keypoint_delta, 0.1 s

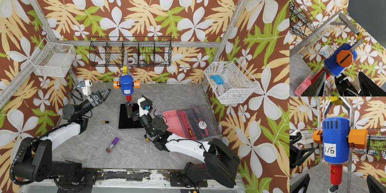R -50 540 421, -51 -26 82, 85 0 52, 92. L -188 507 457, 81 -39 44, 2 -73 -68, 56. Camera 871, 0 77 64, 100 0 0

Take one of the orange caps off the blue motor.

R500500500496500498504499502 L500497499500496493500500503
